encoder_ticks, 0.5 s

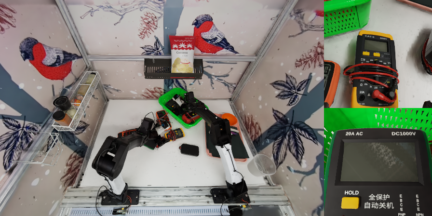R joints 19 147 129 -30 -20 -22, 595 -45 63, 47 53 -71, 74 -67 0, 84. L joints -23 99 48 7 38 29, 343 51 84, 29 -77 -57, -93 -36 1, 89. Camera -91 91 887, 64 -2 -77, -1 -100 1
2269,3726,3520,1711,1819,1802,84,1790,3173,2599,2131,2475,2382,89

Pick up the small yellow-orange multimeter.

2269,3719,3515,1714,1820,1801,43,1774,3232,2612,2180,2466,2370,81
